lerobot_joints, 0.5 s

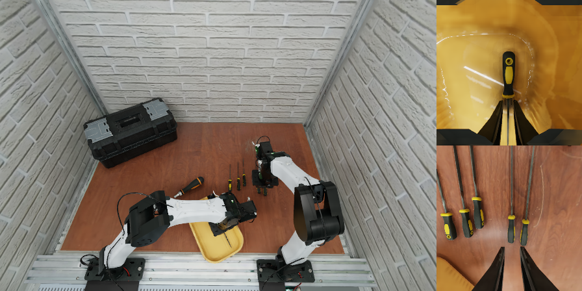R joints 11 95 63 -49 2 11, 318 -249 63, 15 0 -99, -1 -100 0, 24. L joints -72 127 95 -61 -11 -100, 158 -74 16, 15 10 -98, 46 -89 -2, 18. Camera -112 -55 888, 62 -1 -79, 1 -100 1
{"right_j1.pos": 11.3, "right_j2.pos": 95.0, "right_j3.pos": 63.2, "right_j4.pos": -48.8, "right_j5.pos": 1.5, "right_j6.pos": 11.1, "right_grip.pos": 26, "left_j1.pos": -72.0, "left_j2.pos": 127.0, "left_j3.pos": 95.3, "left_j4.pos": -61.0, "left_j5.pos": -10.8, "left_j6.pos": -99.5, "left_grip.pos": 19}

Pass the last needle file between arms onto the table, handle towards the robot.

{"right_j1.pos": 11.3, "right_j2.pos": 95.0, "right_j3.pos": 63.9, "right_j4.pos": -48.9, "right_j5.pos": 1.5, "right_j6.pos": 11.1, "right_grip.pos": 27, "left_j1.pos": -71.9, "left_j2.pos": 127.4, "left_j3.pos": 95.2, "left_j4.pos": -60.7, "left_j5.pos": -10.7, "left_j6.pos": -99.1, "left_grip.pos": 17}
